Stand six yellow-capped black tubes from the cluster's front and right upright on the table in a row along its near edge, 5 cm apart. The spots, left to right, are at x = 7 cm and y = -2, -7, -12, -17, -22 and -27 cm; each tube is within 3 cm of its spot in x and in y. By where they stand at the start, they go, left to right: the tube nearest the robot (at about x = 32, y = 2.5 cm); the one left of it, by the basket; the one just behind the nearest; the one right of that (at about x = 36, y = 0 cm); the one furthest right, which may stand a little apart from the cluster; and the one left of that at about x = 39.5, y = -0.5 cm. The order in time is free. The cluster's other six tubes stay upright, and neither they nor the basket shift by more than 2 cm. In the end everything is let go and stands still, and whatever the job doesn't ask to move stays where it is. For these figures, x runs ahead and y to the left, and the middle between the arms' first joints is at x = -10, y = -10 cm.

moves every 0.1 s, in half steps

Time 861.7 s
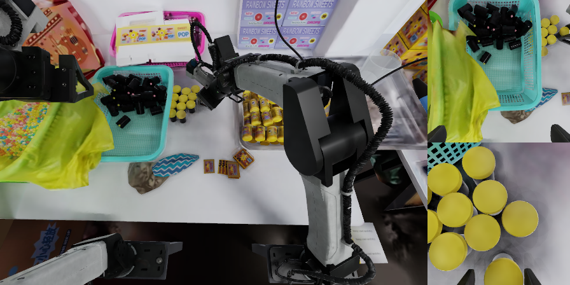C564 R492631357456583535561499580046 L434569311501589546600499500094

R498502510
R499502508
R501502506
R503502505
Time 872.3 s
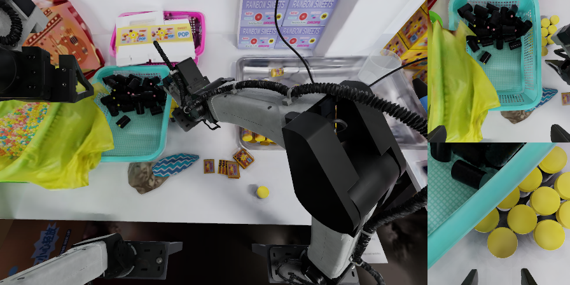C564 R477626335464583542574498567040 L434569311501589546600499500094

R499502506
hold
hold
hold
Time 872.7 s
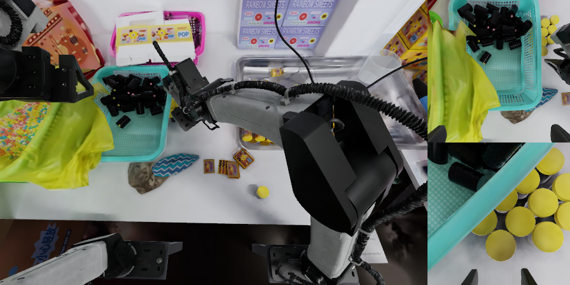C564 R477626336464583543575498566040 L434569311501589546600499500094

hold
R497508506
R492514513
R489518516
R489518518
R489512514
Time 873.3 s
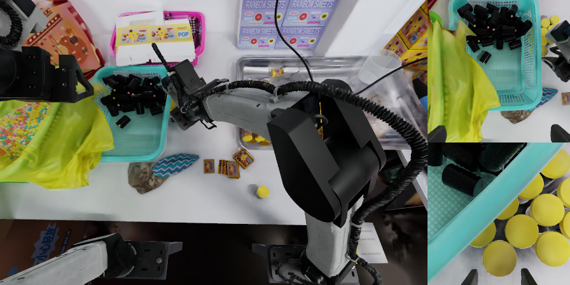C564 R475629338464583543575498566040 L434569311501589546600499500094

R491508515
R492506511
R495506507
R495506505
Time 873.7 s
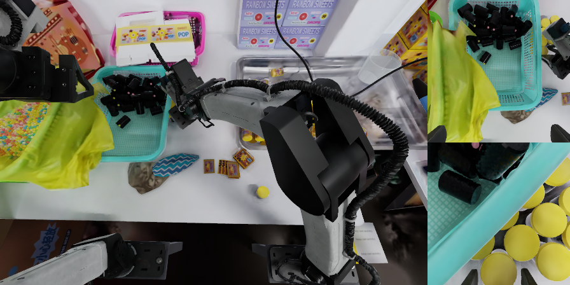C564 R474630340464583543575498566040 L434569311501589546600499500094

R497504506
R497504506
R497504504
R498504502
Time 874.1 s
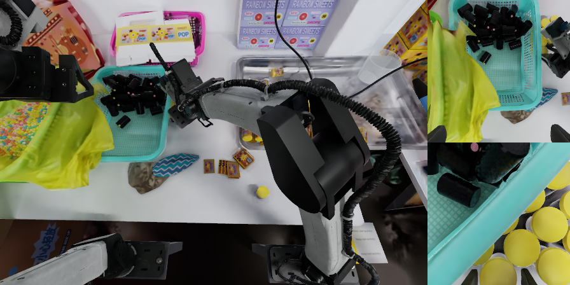C564 R473631341464583543575498566040 L434569311501589546600499500094

hold
hold
hold
hold
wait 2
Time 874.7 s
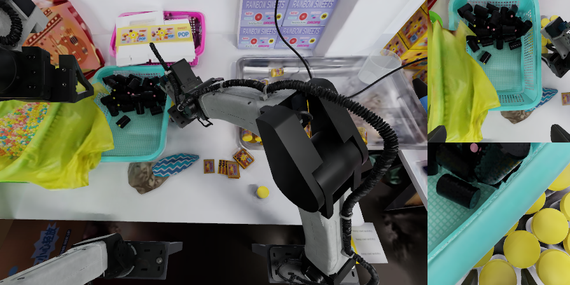C564 R473631341464583543575498566040 L434569311501589546600499500094

R500502498498500500485
R502500498498500500485
R502500498498500500492
R503500496498498500494
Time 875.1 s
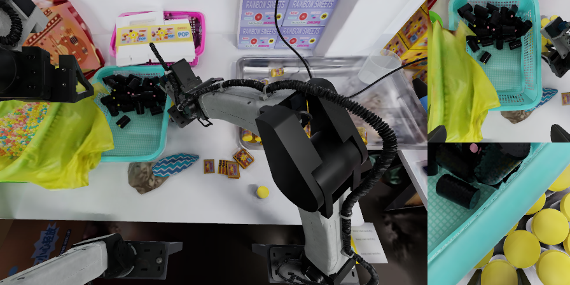C564 R473631341464583543575498566031 L434569311501589546600499500094

R508490489498498500494
R515482482498500500494
R531454465498500500504
R546426447
R554412414
R551406397
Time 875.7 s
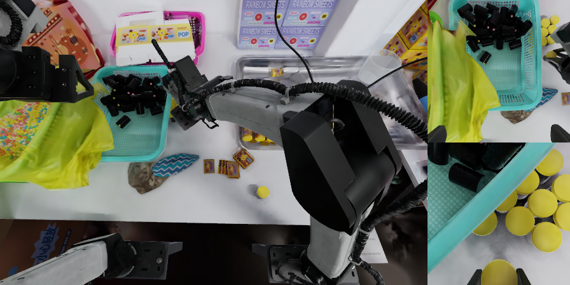C564 R477623334464583543575498566031 L434569311501589546600499500094

R540428397
R529458404
R523484437
R523496461
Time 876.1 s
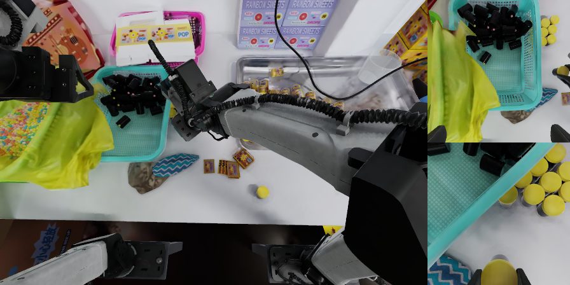C564 R479616323462582543574499568031 L434569311501589546600499500094

R522496480
R521494483
R519494483
R519492483
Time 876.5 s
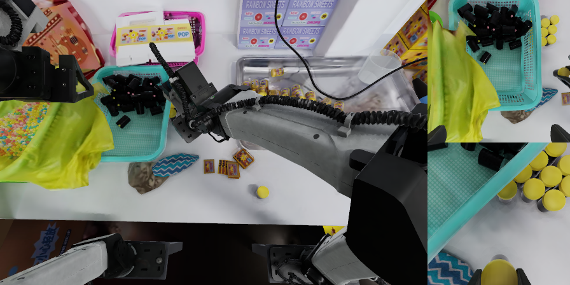C564 R481617322464583542574499567031 L434569311501589546600499500094

R514490488
R509490494
R505496497
R502502498
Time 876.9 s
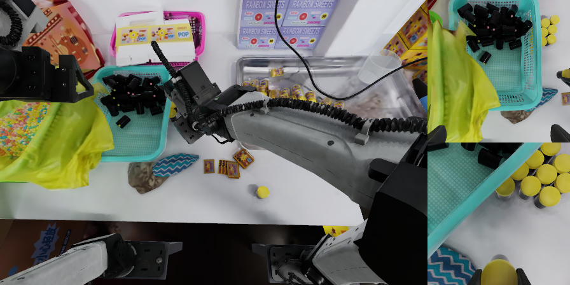C564 R482615321464583543575498566031 L434569311501589546600499500094

R502504498
hold
hold
R500502464
R501504427
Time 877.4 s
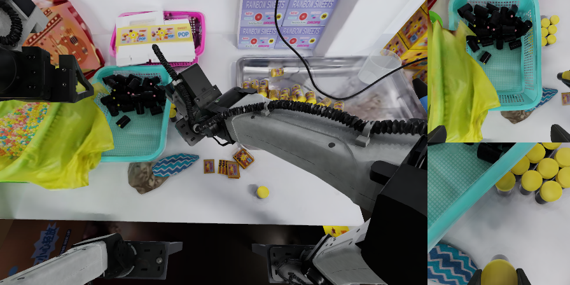C564 R483617317465584542575498566031 L434569311501589546600499500094

R499502382
R490492364505500505500
R490488362507502507500
R491490368507506507500
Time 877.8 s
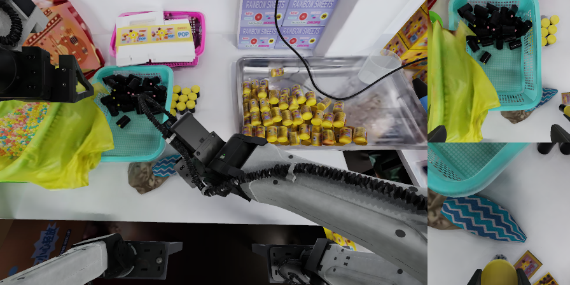C564 R483618292464585539571497570031 L434569311501589546600499500094

R494508397507510507500
R496528420505512507500
R499544461503514505500
R494546487505512507500
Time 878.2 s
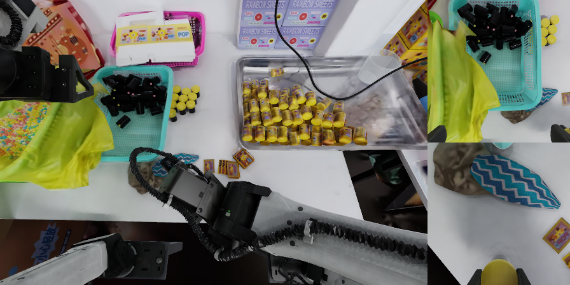C564 R485623276465585539571497570031 L434569311501589546600499500094

R486534508506510509500
R481532513506506509500
R479528513505504507500
R482528511505502505500
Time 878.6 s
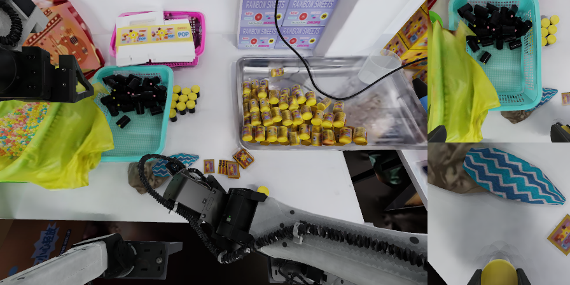C564 R485628276465584541574498567031 L434569311501589546600499500094

R484522509
R484520507
R486516508
R487512506
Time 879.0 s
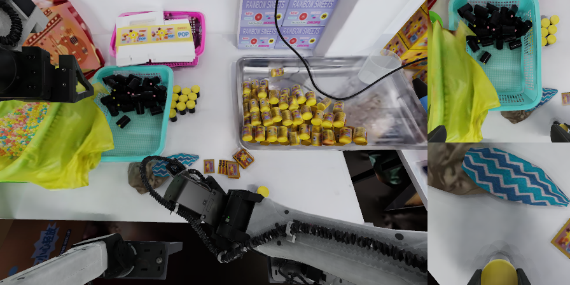C564 R484629277464583542574498567031 L434569311501589546600499500094

R489512506
R491512506
R491512505
R491512505
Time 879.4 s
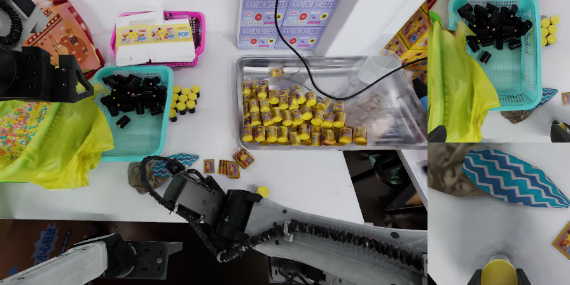C564 R483630277464583543574498567031 L434569311501589546600499500094

R493510503
R495504503
R497500504
hold
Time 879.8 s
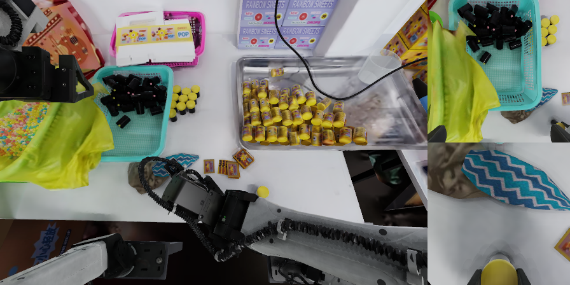C564 R483630277463582543574498567031 L434569311501589546600499500094

hold
hold
hold
R502502500498500498521
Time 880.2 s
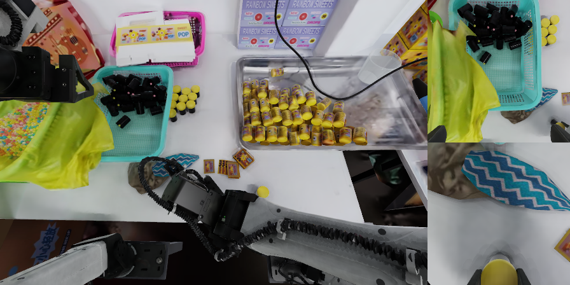C564 R483631277463582543574498567031 L434569311501589546600499500094

R502502500498500498521
R502500500498500498513
hold
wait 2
R509470494
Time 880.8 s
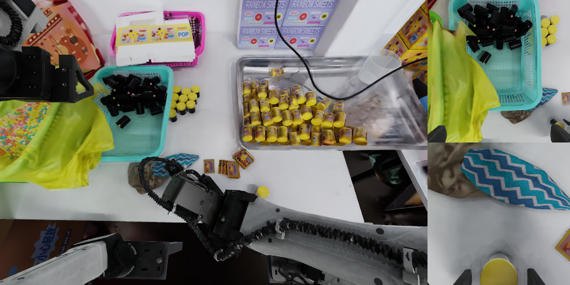C564 R483631277464583543574497567051 L434569311501589546600499500094

R516440489
R523408529
R522384573503498507500
R523414620501494504485
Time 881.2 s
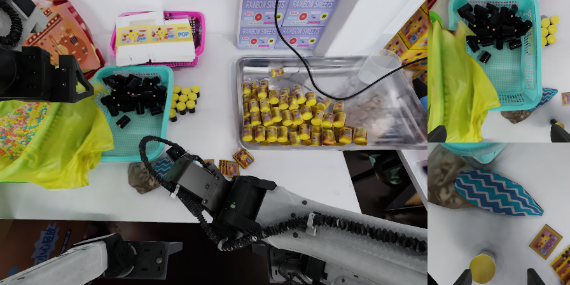C564 R486621282465583544576497565051 L434569311501589546600499500094

R524456638498484500485
R516494639496476497492
R506514639494470497500
R496512639498468502500
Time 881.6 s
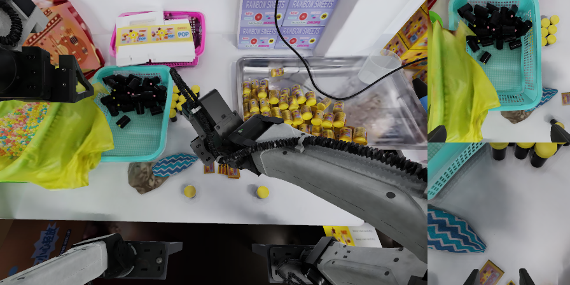C564 R493619308469584545578496562037 L434569311501589546600499500094

R488500646501468506500
R476504646503472509500
R468512645503474509500
R456524608499478508500
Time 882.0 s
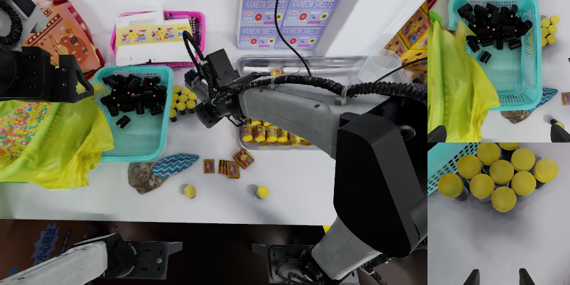C564 R492623338465583543574496568037 L434569311501589546600499500094

R450528576499480506500
R453522538497484506500
R457514523497488506500
R468504507497490506500
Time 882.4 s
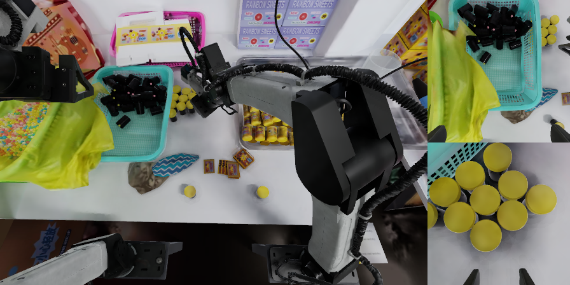C564 R489628347465584542572496569037 L434569311501589546600499500094

R474498499499490506500
R477494494499490506500
R477494492499490506500
R477494492499490506500
R477494494499490506500
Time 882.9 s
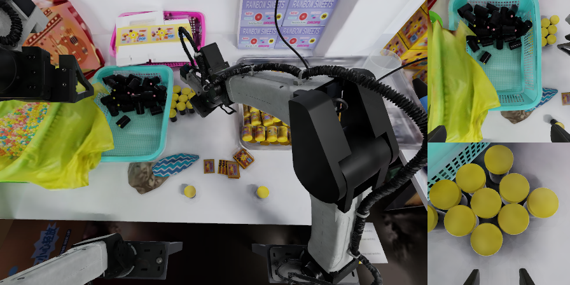C564 R488628348464584542572496570037 L434569311501589546600499500094

R479494494499492506500
R486496498499494504500
R494502499
hold
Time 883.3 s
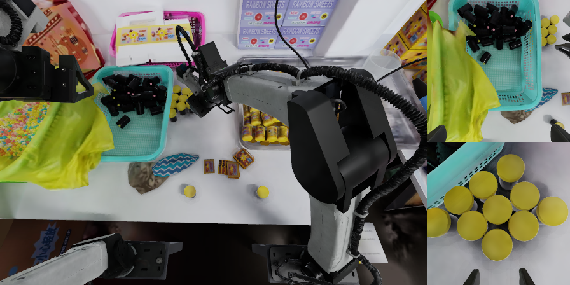C564 R486627347460583540569498572037 L434569311501589546600499500094

hold
hold
hold
hold
R495506505
